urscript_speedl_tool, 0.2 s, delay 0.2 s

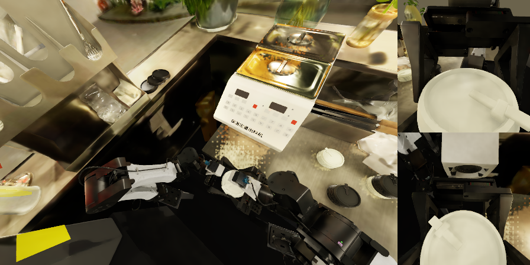R 55 495 47, -68 63 39, 50 1 87, 90. L 45 524 52, 87 1 -49, -49 -3 -87, 95. Camera 728, -14 88 46, 99 15 0

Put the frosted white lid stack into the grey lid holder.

speedl(in_tool([0.000, 0.000, 0.000, 0.00, 0.00, 0.00]), a=5) # right
rq_move(26) # right
speedl(in_tool([0.000, 0.001, -0.003, -0.02, 0.00, 0.01]), a=5) # left
rq_move(13) # left
